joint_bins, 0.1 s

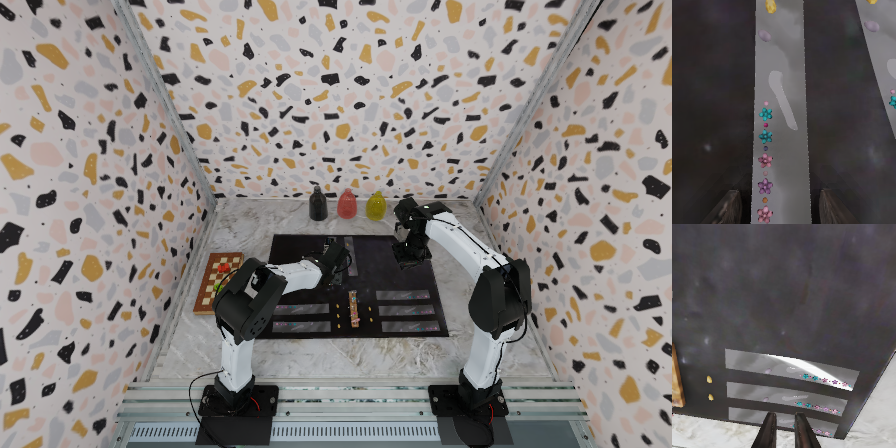R joints 21 111 98 -77 -2 11, 343 -167 127, 1 5 -100, 18 -98 -5, 13. L joints -36 112 65 -13 -17 -27, 385 76 21, 55 -4 -83, -9 -100 -1, 45. Camera -122 60 878, 65 -1 -76, 0 -100 1

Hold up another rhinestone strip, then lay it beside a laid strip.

128 128 128 128 128 128 35 128 128 128 128 128 128 120
